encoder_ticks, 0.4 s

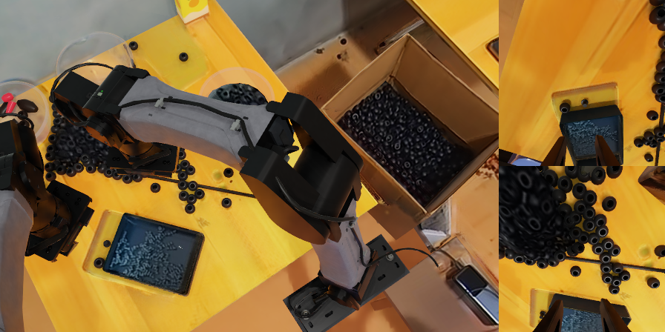R joints 29 110 89 -64 5 65, 336 -25 97, 9 -3 -100, -59 -81 -3, 38. L joints -13 97 73 -64 2 -45, 300 133 101, 2 -2 -100, 54 -84 3, 29. Camera 15 -12 810, 30 -19 -93, -54 -84 0
2377,3301,3061,1315,2104,2784,38,1905,3150,2882,1316,2070,1538,29

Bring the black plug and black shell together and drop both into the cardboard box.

2380,3365,3079,1331,2069,2877,38,1907,3213,2866,1344,2112,1458,29
